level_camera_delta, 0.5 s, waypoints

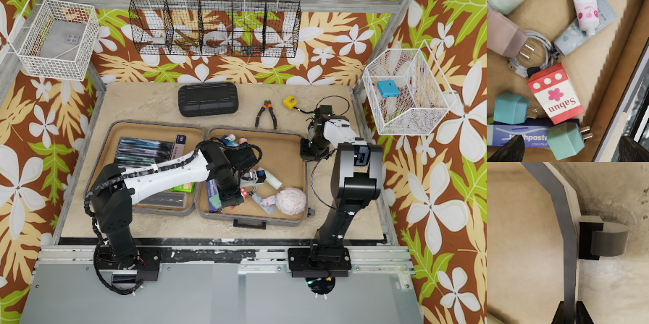R 252 906 504, -15 99 7, 98 15 -8, 9. L -16 834 338, 18 98 4, 20 0 -98, 79. Camera 958, 2 88 47, 100 -2 0

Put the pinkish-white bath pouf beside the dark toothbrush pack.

R500500500500500500496 L600491495494485486505
